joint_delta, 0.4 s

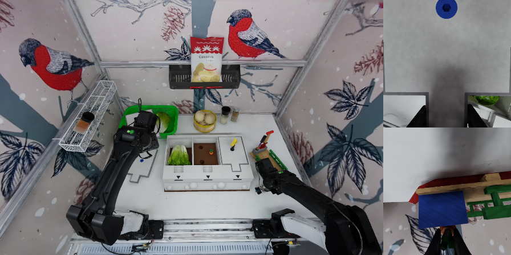R joints 14 65 28 -43 47 -96, 199 -382 82, 30 -67 -67, 94 32 10, 16. L joints -14 77 85 -72 -16 -31, 300 279 268, 47 17 -87, 35 -94 0, 46. Camera -113 78 878, 65 -1 -76, -1 -100 0

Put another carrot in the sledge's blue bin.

R497498485510524495484 L500500500500500500454
